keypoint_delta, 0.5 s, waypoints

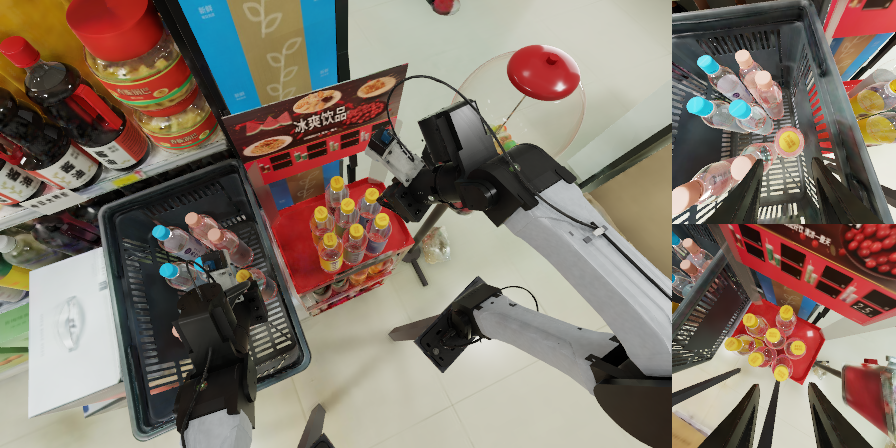R 98 510 264, -44 83 34, 61 0 79, 50. L -188 594 105, -20 72 67, 96 0 28, 51. Camera 830, 0 93 36, 100 0 0

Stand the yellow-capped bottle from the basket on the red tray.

R551480497495495513510495512 L502507500495503495504503497
